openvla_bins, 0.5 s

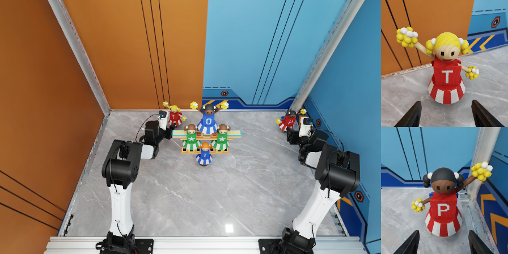R 543 9 1021, 0 -59 81, 100 0 0, 63. L -116 -21 1047, 35 -52 78, 93 28 -23, 63. Camera 883, 0 -64 -77

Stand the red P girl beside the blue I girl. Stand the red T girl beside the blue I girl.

129 117 147 125 128 128 174 138 115 145 129 128 127 176
